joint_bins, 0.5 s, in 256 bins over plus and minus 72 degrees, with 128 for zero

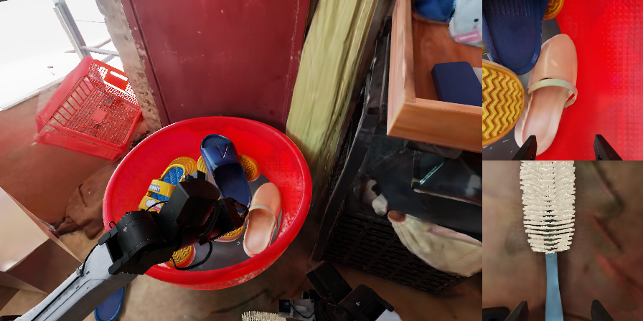R joints 34 51 36 -60 -16 -48, 112 -177 86, 5 37 -93, 99 -10 2, 53. L joints -53 89 111 -60 -7 -65, 265 -5 375, 57 -54 -62, 2 -74 67, 50. Camera -41 -33 874, 69 3 -72, 0 -100 -3

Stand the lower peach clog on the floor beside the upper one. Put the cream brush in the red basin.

128 128 128 127 128 127 139 123 137 124 140 127 120 134
